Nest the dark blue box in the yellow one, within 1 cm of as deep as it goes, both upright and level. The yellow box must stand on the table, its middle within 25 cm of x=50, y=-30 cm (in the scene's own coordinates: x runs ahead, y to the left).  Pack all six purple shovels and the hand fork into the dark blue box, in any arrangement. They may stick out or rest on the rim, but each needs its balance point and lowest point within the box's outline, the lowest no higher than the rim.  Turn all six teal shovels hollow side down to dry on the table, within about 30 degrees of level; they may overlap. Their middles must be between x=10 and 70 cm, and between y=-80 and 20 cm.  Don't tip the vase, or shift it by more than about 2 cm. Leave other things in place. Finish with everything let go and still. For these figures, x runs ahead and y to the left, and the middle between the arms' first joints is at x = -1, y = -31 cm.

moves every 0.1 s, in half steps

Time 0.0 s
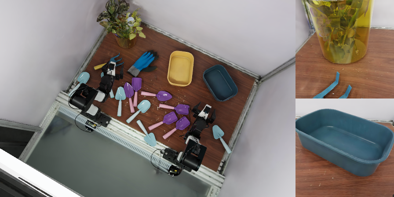C577 R596846314549526583587494451093 L448844384524520595596507474093

R507494514492488497494 L514500484495514507500
R513490529483476497494 L528502470490530512500
R517482543477466494491 L540500455487542518494
R512476550474456493494 L546508450484548522494
R501490547469452496491 L550524443478552527491
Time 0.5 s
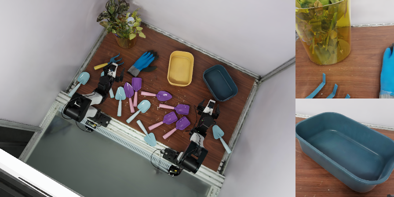C577 R602842320540532586592487463081 L452841379539524589590511458087

R497502542463450498494 L550534443474554529494
R493504539463448498491 L551530445476554528492
R493510539462448499494 L553518446478556527495
R494518537460450500491 L553512446480556526494
R492520533460450500494 L553508444480556523500
